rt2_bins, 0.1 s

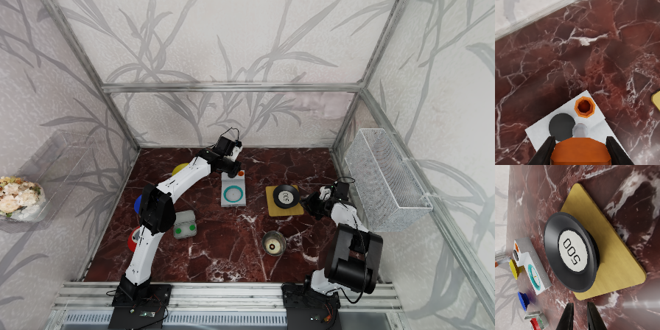R 336 -314 89, 53 48 -70, -48 -51 -71, 14. L 502 -14 127, 48 -30 -82, -49 -87 3, 44. Camera -107 -85 905, 63 1 -78, 1 -100 -1

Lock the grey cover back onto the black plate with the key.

0 125 128 131 114 129 129 215 128 128 128 128 128 128 255
